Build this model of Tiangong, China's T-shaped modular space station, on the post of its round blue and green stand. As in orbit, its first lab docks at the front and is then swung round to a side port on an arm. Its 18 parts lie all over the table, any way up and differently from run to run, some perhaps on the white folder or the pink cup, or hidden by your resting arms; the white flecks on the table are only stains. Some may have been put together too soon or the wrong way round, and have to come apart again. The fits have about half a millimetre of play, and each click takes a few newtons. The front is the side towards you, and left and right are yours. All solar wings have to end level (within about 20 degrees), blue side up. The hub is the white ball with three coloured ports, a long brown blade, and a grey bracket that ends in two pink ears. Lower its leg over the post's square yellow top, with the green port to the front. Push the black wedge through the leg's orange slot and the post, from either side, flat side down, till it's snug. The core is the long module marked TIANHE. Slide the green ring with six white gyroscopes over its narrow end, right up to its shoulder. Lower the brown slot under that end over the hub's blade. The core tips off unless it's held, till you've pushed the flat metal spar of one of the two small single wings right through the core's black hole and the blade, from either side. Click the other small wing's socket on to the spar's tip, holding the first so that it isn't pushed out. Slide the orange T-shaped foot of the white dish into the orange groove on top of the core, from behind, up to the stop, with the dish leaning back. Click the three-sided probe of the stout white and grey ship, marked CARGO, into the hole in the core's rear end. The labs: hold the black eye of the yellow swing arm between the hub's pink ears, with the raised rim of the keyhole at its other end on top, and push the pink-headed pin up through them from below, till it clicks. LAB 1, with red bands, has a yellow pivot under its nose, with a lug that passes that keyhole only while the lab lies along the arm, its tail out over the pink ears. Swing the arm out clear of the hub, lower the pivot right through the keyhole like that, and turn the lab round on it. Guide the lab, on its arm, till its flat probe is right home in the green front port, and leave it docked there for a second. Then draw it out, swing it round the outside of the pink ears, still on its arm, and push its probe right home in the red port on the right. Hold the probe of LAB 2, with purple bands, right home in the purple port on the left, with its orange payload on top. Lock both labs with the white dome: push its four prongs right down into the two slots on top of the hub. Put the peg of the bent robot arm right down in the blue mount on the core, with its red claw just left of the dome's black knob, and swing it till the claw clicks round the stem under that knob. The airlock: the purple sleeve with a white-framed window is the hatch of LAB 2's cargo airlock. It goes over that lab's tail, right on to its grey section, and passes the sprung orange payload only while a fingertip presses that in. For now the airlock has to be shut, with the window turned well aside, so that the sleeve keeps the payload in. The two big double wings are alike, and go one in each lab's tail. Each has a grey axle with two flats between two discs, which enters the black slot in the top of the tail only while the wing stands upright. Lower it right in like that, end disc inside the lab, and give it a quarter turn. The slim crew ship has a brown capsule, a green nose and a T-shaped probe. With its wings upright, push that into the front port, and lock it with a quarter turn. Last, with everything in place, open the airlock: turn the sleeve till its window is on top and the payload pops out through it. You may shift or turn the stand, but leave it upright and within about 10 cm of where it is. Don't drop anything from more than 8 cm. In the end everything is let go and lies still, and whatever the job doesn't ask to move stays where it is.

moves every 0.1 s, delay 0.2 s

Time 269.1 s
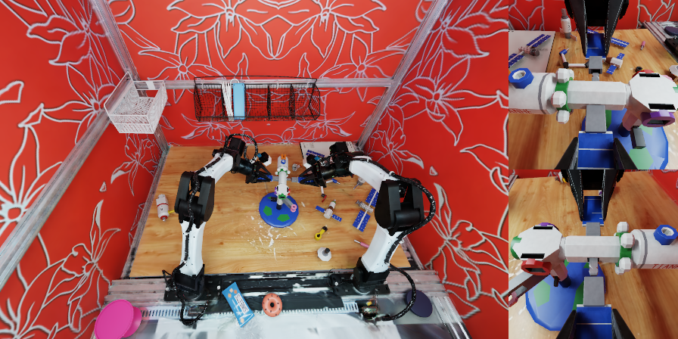C550 R554678384415552507508500600031 L521678386589544493493499400031

R499501500 L502500501
R498501499 L501499502
R497501499499500499490 L501499502
R496501500 L501499501
R496501500 L502499501
R496501501 L501499501
R495501501 L501499501
R494501501 L501499502
R494501501 L501500501
R496501502 L501499501
R497501502 L501499501
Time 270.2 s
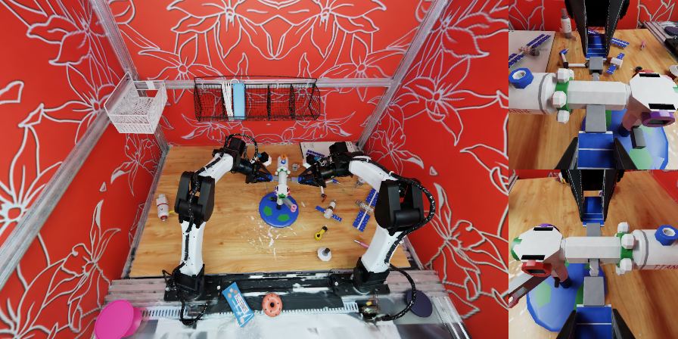C550 R553678384415552507508501600031 L521678386589544493493499400031

R497501502 L501499502
R497501502 L501500501
R498501502 L501499501
R499501501 L501499501
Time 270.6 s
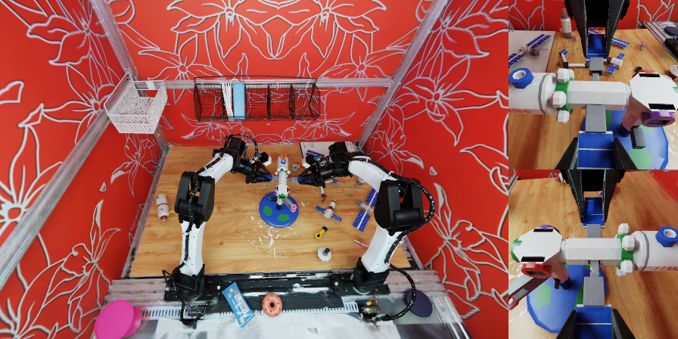C550 R553678384415552506508501600031 L521678386589544493493499400031

R500502501 L501499501
R501502501 L501499501
L501499501
L501499502
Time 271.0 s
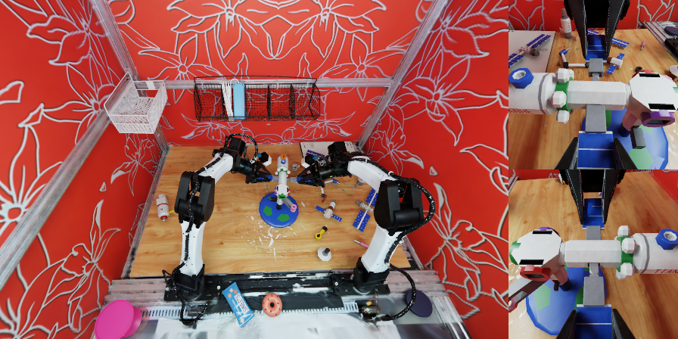C550 R552678384415552507509501600031 L521678386589544493493499400031

R498501500 L501499501
R494500500 L501499501
R494500500 L501500502
R492500500 L502499501
